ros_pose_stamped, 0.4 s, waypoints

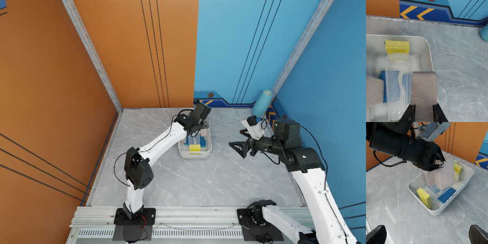R 246 -168 336, 55 69 -47, 74 -67 -11, 94. L 416 -31 245, 68 -27 -68, -12 -96 27, 18. Camera -113 56 881, 64 1 -77, 1 -100 -1
right_pose: {position: {x: 0.2462, y: -0.1683, z: 0.3356}, orientation: {x: -0.795, y: -0.320, z: -0.450, w: 0.253}}
right_gripper: {position: 0.0935}
left_pose: {position: {x: 0.4164, y: -0.0315, z: 0.2454}, orientation: {x: 0.916, y: -0.003, z: 0.373, w: 0.146}}
left_gripper: {position: 0.0180}

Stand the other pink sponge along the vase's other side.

right_pose: {position: {x: 0.2480, y: -0.1701, z: 0.3266}, orientation: {x: -0.807, y: -0.315, z: -0.430, w: 0.252}}
right_gripper: {position: 0.0938}
left_pose: {position: {x: 0.4364, y: -0.0313, z: 0.2454}, orientation: {x: 0.904, y: 0.039, z: 0.411, w: 0.113}}
left_gripper: {position: 0.0153}
